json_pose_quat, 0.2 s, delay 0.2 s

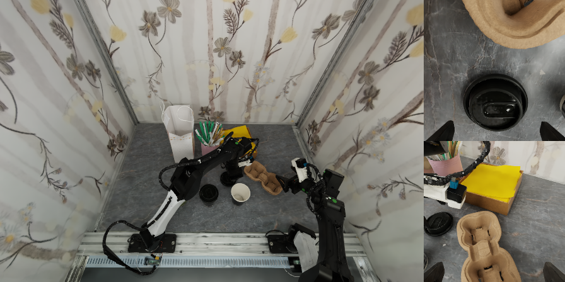R 253 -285 191, 78 45 -43, 50 -87 -1, 93. L 316 -57 69, 3 -7 -100, -94 -35 0, 83. Camera -128 56 883, 63 -1 -78, 0 -100 1
{"right": {"position": [0.253, -0.285, 0.191], "rotation": [0.142, -0.817, -0.215, -0.516], "gripper": 0.093}, "left": {"position": [0.316, -0.057, 0.069], "rotation": [0.021, 0.820, -0.571, 0.032], "gripper": 0.083}}

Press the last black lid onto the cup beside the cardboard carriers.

{"right": {"position": [0.253, -0.285, 0.190], "rotation": [0.142, -0.817, -0.215, -0.515]}, "left": {"position": [0.318, -0.054, 0.066], "rotation": [0.024, 0.819, -0.573, 0.031]}}
